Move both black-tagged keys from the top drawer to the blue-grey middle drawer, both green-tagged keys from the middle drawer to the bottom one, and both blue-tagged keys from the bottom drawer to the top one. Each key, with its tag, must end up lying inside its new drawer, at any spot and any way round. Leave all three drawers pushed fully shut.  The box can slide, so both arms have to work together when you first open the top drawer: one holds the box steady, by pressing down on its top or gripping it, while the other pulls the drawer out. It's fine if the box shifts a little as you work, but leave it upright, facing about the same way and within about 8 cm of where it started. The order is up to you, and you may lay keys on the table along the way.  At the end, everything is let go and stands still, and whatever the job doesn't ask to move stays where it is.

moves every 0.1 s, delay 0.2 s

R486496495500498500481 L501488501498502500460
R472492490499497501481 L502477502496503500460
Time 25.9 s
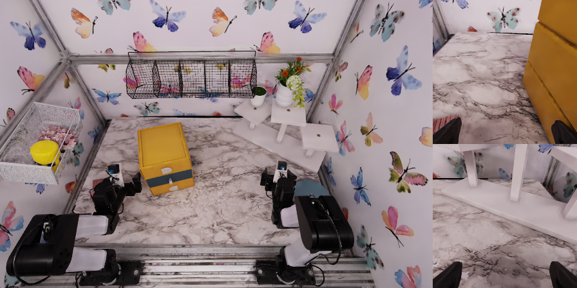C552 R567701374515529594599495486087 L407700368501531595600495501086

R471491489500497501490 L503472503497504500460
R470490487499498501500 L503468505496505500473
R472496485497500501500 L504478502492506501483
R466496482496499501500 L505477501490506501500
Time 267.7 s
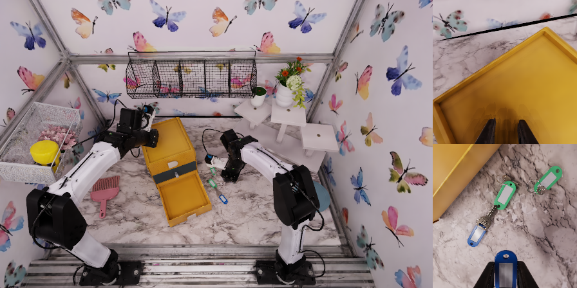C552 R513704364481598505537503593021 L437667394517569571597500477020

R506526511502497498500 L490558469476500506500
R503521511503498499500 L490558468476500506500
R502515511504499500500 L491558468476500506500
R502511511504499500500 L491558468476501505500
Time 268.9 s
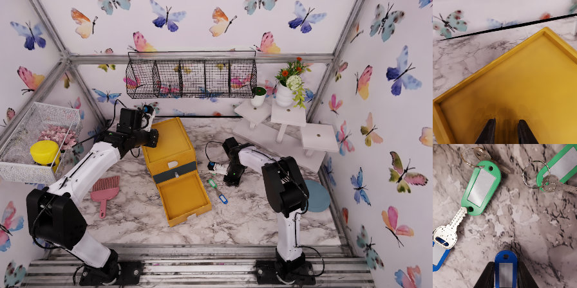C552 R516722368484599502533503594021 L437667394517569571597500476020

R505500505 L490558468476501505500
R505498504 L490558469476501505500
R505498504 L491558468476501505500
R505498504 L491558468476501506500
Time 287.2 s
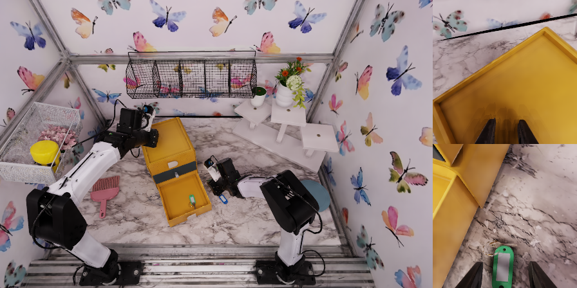C552 R497720370456576547573500568045 L437667394517569571597500476020

R498500497 L491558468476501506500
R498500497 L491558468476501506500
R498500497 L490558469476500506500
R498500497 L491558468476500506500
R498500497 L491558468476500505500
R499500497 L491558468476501505500
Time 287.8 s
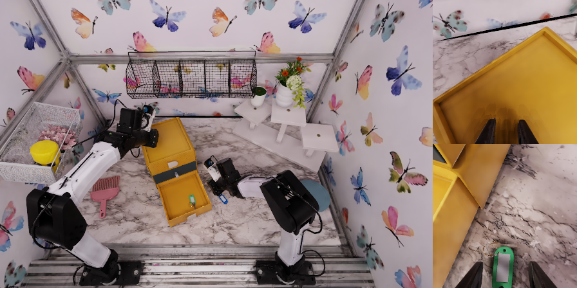C552 R496720370456576547573500568045 L437667394517569571597500476020

R499499499 L491558468476501505500
R499498500 L491558468476501506500
R499498500 L490558468476501506500
R499498501 L490558468476500506500
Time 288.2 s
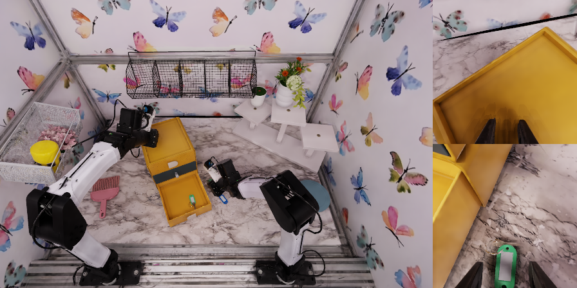C552 R496721369455576547572501569045 L437667394517569571597500476020

L491558468476500506500
L491558468476500506500
L491558468476501505500
L490558469476501505500
L491558468476501505500
R500507499500500500495 L491558468476501506500
R501515499500500500495 L490558469476500506500
R501517498500500500495 L490558469476500506500
R501516498500500499495 L491558468476500505500
R500506500501500500495 L491558468476501505500
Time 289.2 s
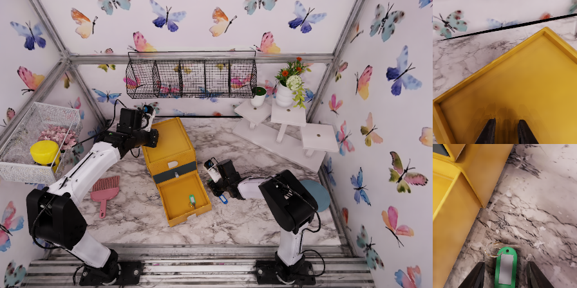C552 R496722369454575547572501569040 L437667394517569571597500476020

R501505498499500499495 L491558468476501505500
R502505497499501499495 L491558468476501506500
R502504497498501499495 L491558468476501506500
R503504497498501499495 L490558468476500506500
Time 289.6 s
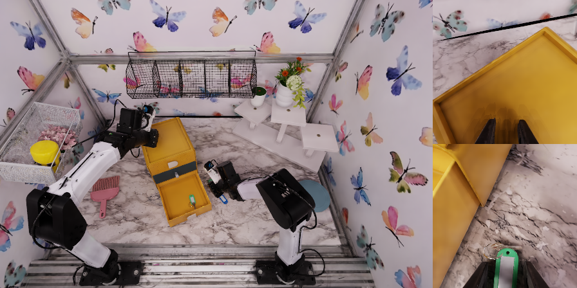C552 R496723370453574548572501569034 L437667394517569571597500476020

R503504498498501499495 L490558469476500506500
R502504497498501498495 L491558468476500506500
R502504497498500498495 L491558468476501505500
R503504497498501499495 L491558468476501505500
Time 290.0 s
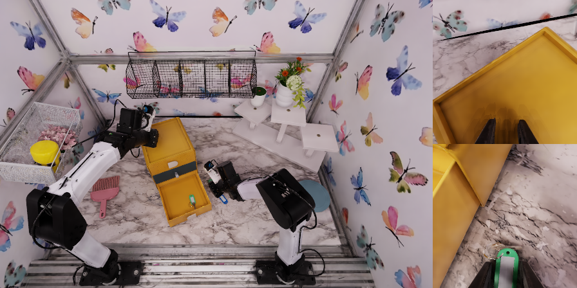C552 R496723370453574548572501569027 L437667394517569571597500476020

R503504498498501499495 L491558468476501505500
R502504497498501499495 L491558468476501506500
R502504497498501499495 L490558468476501506500
R502504497498501498495 L490558468476500506500
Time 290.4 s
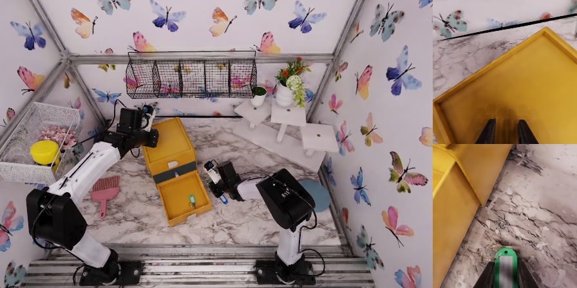C552 R496723370453574548572501569021 L437667394517569571597500476020

R503504497498501498495 L490558468476500506500
R509489490498500498508 L491558468476500506500
R516474484498499498500 L491558468476501505500
R524456475498498498500 L491558468476501505500
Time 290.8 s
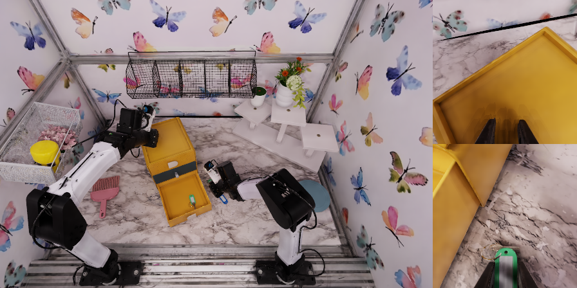C552 R496723369453574548572501569020 L437667394517569571597500476020

R527442473499497499500 L491558468476501505500
R512444468498494498500 L491558469476501506500
R497455461494490495500 L490558469476500506500
R479479464492489493500 L490558468476500506500
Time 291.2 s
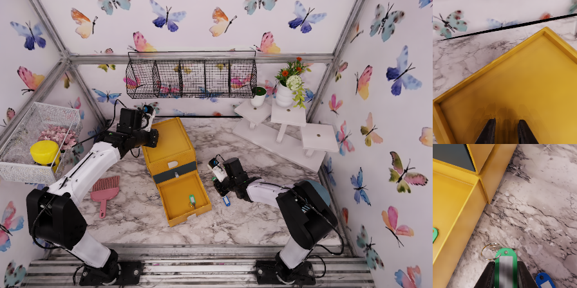C552 R500711365452573549571500570020 L437667394517569571597500476020

R465491469492488493500 L491558468476500506500
R461499475494489494500 L491558468476501505500
R476504485495494495500 L491558468476501505500
R476503489496495495500 L491558468476501505500
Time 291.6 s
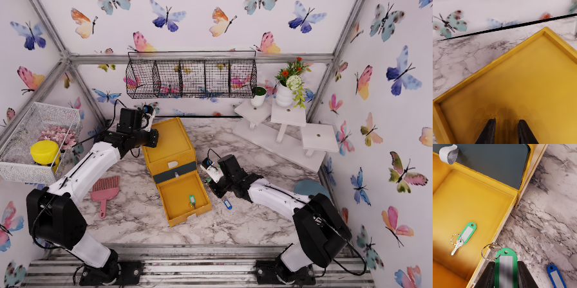C552 R493699356448575541562500578021 L437667394517569571597500476020

R472500491497495496500 L491558468476501506500
R459496489498493496500 L490558468476501506500
R470497491498496497500 L490558468476500506500
R472498491498496496500 L490558468476500506500
